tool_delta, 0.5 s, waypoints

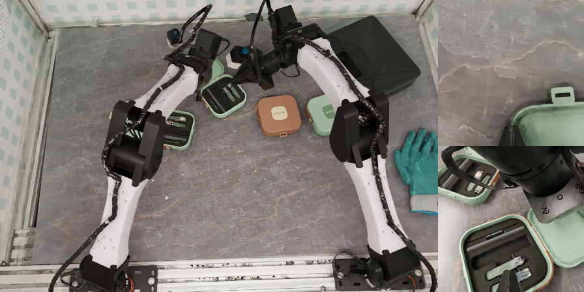R 30 807 507, -80 59 -10, -17 -6 98, 0. L -120 863 578, -33 76 56, 87 3 48, 3. Camera 880, -2 93 37, 100 2 0

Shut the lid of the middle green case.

R479494514505502506500 L515495498498501496497
